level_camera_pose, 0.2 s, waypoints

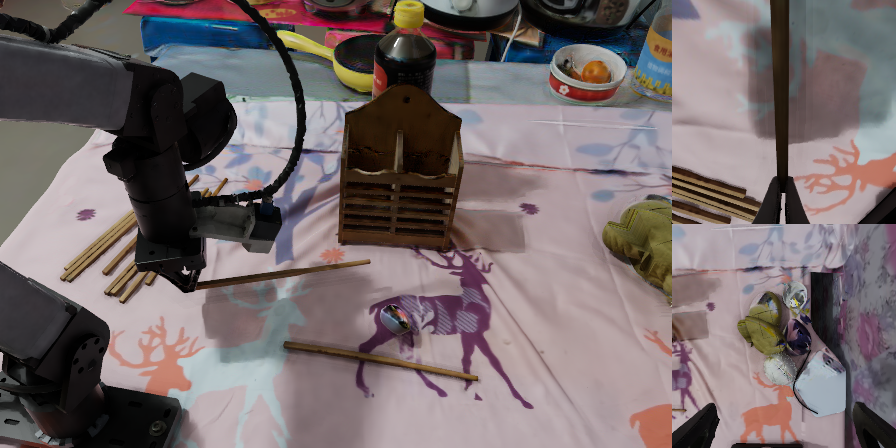R 447 257 439, 8 90 43, 98 0 -18, 93. L -167 508 439, 4 100 -1, 17 -2 -99, 6. Camera 554, 0 69 72, 100 0 0
R612564360508590543598500482093 L458627360504600499517498401006

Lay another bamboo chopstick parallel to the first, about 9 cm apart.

L488628368504600502490502400000
